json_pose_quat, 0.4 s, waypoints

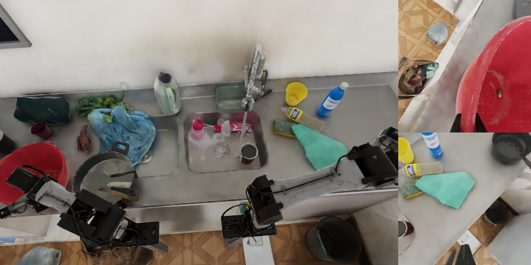R 110 -530 348, 47 -46 -76, -70 -71 0, 0. L 129 558 141, 6 63 -78, 80 44 42, 13. Camera -129 -40 988, 51 -2 -86, -7 -100 -2
{"right": {"position": [0.110, -0.530, 0.348], "rotation": [0.131, 0.867, -0.356, 0.324], "gripper": 0.000}, "left": {"position": [0.129, 0.558, 0.141], "rotation": [0.123, -0.430, -0.839, -0.311], "gripper": 0.013}}

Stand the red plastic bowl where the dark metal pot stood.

{"right": {"rotation": [0.132, 0.867, -0.356, 0.323]}, "left": {"position": [0.130, 0.557, 0.142], "rotation": [0.124, -0.430, -0.838, -0.312], "gripper": 0.044}}
